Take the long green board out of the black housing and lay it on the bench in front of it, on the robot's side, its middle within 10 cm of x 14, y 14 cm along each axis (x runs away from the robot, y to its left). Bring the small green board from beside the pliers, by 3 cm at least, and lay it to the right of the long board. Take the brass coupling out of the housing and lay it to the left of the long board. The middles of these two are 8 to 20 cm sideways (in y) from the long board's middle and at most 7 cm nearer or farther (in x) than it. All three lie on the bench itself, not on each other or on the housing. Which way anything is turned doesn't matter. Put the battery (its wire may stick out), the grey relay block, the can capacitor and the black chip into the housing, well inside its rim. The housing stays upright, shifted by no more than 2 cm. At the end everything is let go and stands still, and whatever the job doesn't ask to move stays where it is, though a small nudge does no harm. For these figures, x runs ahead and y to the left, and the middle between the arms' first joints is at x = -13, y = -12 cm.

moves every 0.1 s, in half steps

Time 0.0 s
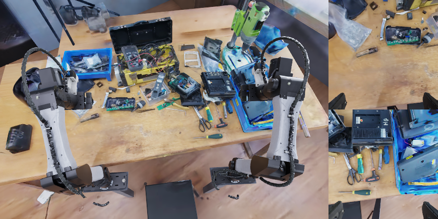C561 R590671363498589546600500504094 L411670354498588547600500505093

L509516509498510500460
L519532519496520500460
L530554530492534499460
L541564543492544499476
L533546537496536500486
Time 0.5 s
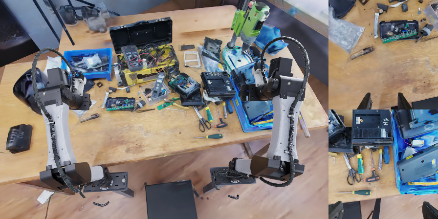C561 R590671363498589546600500504094 L415679358503591542600500492032

L537546539498540500500
L539546541500544500500
L536540533498538498500
L539550537496540498500
L541554539496544500500
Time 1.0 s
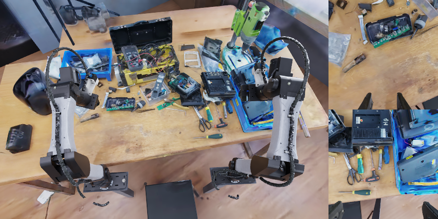C561 R590671363498589546600500504094 L420688364511592536596501471031

L538544531498538498500
L540550535496540500500
L541554537496542500500
L538542529498536498500
L540552529494540500500
